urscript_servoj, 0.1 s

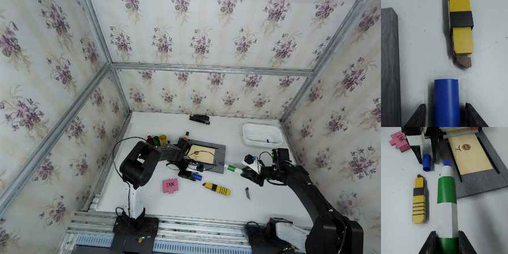R joints -1 69 43 -43 -45 -60, 241 -187 140, 27 70 -66, 93 -36 -1, 24. L joints -27 112 61 -30 40 77, 261 50 17, -20 -62 -76, -95 30 0, 46. Camera -127 58 889, 65 4 -76, 7 -100 1
servoj([-0.0249, 1.2066, 0.7519, -0.7515, -0.7880, -1.0485]) # right
rq_move(190) # right
servoj([-0.4787, 1.9625, 1.0640, -0.5258, 0.6970, 1.3400]) # left
rq_move(131) # left

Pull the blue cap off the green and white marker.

rq_move(219) # right
servoj([-0.4781, 1.9400, 1.0804, -0.5644, 0.6814, 1.3429]) # left
